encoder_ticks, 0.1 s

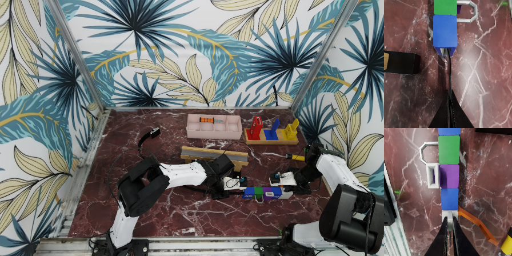R joints -22 80 52 -65 -11 -110, 204 -348 77, -1 20 -98, 100 -2 -1, 8. L joints -58 115 75 -25 15 30, 204 -103 32, -3 -49 -87, -100 3 2, 3. Camera -116 55 865, 63 -1 -77, -1 -100 1
1800,2958,2640,1308,1923,791,8,1393,3358,2900,1766,2223,2388,3

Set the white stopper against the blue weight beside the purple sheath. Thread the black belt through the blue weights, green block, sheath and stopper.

1800,2958,2640,1308,1923,791,0,1376,3394,2953,1778,2218,2365,0
